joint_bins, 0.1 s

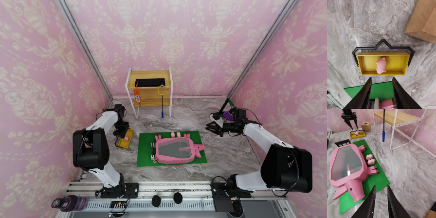R joints -10 87 54 -36 -55 -64, 325 -226 154, 35 77 -54, 90 -43 -2, 25. L joints 5 102 71 -60 -3 -75, 312 340 76, 0 5 -100, 98 -18 -1, 44. Camera -51 64 797, 63 0 -77, 0 -100 0

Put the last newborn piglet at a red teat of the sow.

128 128 128 128 128 128 68 129 130 125 133 128 128 120
